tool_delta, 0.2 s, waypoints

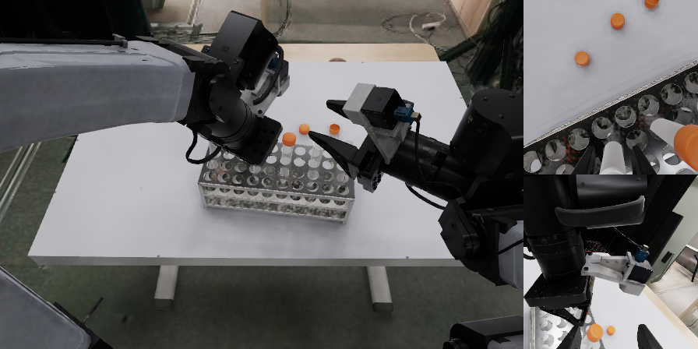R 83 342 331, -81 8 58, 51 -40 76, 45. L -8 447 379, 26 88 40, 84 0 -55, 30. Camera 549, 0 81 59, 100 0 0

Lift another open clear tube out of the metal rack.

R500500500500500500501 L499500502500500500485
